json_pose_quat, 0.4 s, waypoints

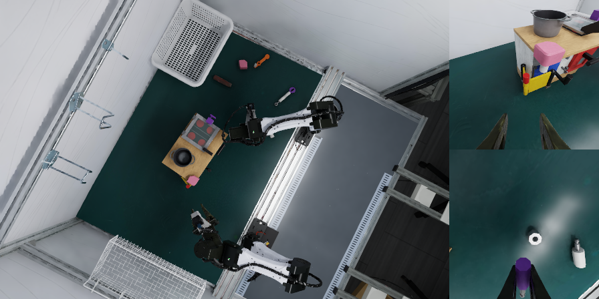R 250 -145 67, 7 -12 -99, -87 -50 0, 15. L 291 263 184, 77 -48 -43, -54 -84 -1, 40. Camera 286 43 1378, 2 -4 -100, -89 -46 0
{"right": {"position": [0.250, -0.145, 0.067], "rotation": [0.034, 0.864, -0.499, 0.062], "gripper": 0.015}, "left": {"position": [0.291, 0.263, 0.184], "rotation": [0.146, 0.810, -0.238, 0.516], "gripper": 0.040}}

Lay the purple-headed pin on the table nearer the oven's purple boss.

{"right": {"position": [0.332, -0.215, 0.057], "rotation": [0.051, 0.680, -0.730, 0.057], "gripper": 0.000}, "left": {"position": [0.290, 0.262, 0.183], "rotation": [0.149, 0.810, -0.241, 0.514]}}
